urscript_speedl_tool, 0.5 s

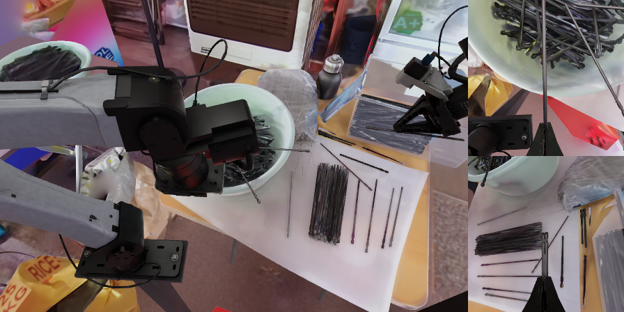R 335 421 413, -66 73 15, 42 20 89, 5. L -73 425 280, 3 94 33, 100 -1 -8, 3. Camera 574, -2 78 63, 100 3 0

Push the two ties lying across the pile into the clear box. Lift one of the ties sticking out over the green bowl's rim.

speedl(in_tool([-0.006, 0.004, -0.001, -0.01, -0.03, 0.03]), a=5) # right
rq_move(255) # right
speedl(in_tool([0.000, 0.000, 0.000, 0.00, 0.00, 0.00]), a=5) # left
rq_move(255) # left
